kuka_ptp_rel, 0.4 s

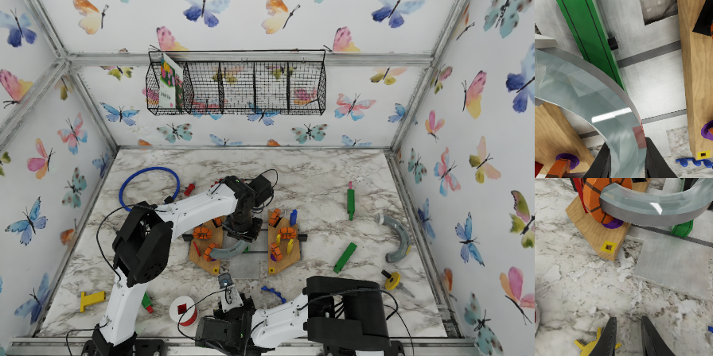R joints 86 107 48 -7 46 55, 139 40 36, 73 25 -63, 34 -94 2, 25. L joints -45 124 102 -66 1 -27, 303 9 66, 1 -1 -100, -31 -95 1, 29. Camera -122 -60 883, 63 0 -78, 0 -100 0

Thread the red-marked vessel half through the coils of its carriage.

R: GRIP(25.9)
L: PTP_REL {A1 -0.03, A2 -0.08, A3 -0.14, A4 0.08, A5 -0.12, A6 0.53}
L: GRIP(0.0)
